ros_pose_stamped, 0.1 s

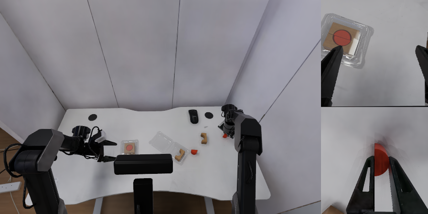R 481 -438 33, 19 -24 -95, -79 -61 0, 16. L 324 190 133, 16 -85 -50, -92 -31 23, 88. Camera -46 -36 891, 66 0 -75, 0 -100 0
right_pose: {position: {x: 0.4811, y: -0.4377, z: 0.0329}, orientation: {x: 0.887, y: -0.435, z: 0.137, w: 0.067}}
right_gripper: {position: 0.0164}
left_pose: {position: {x: 0.3235, y: 0.1902, z: 0.1330}, orientation: {x: 0.736, y: -0.459, z: 0.335, w: 0.368}}
left_gripper: {position: 0.0879}

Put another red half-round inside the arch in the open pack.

right_pose: {position: {x: 0.4806, y: -0.4353, z: 0.0447}, orientation: {x: 0.888, y: -0.435, z: 0.137, w: 0.067}}
right_gripper: {position: 0.0095}
left_pose: {position: {x: 0.3235, y: 0.1902, z: 0.1328}, orientation: {x: 0.736, y: -0.459, z: 0.335, w: 0.367}}
left_gripper: {position: 0.0883}
